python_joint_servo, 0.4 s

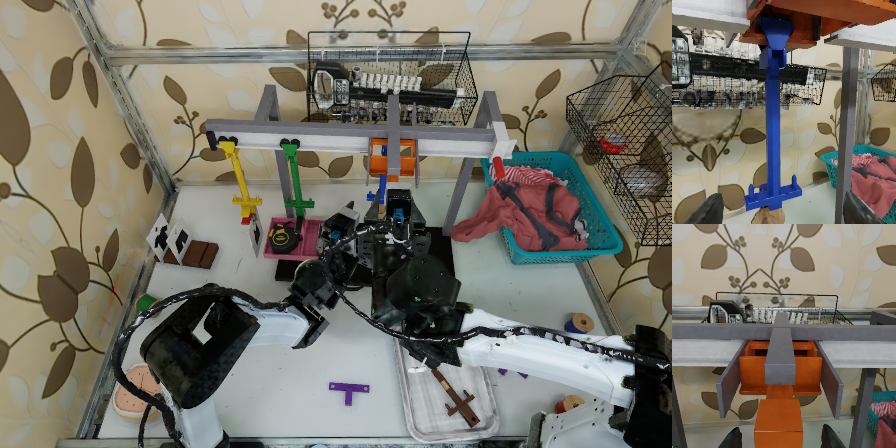R joints 64 86 65 42 68 -22, 307 -33 414, 99 -9 13, -9 -100 1, 43. L joints -42 103 44 75 -13 4, 384 0 288, 83 -47 29, -49 -87 0, 68. Camera -115 49 881, 62 2 -78, 0 -100 -2
right.servo_j([1.123, 1.506, 1.143, 0.742, 1.191, -0.378])
right.gripper.move(0.043)
left.servo_j([-0.741, 1.793, 0.775, 1.310, -0.224, 0.070])
left.gripper.move(0.068)

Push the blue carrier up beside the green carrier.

right.servo_j([1.123, 1.510, 1.143, 0.741, 1.190, -0.378])
right.gripper.move(0.017)
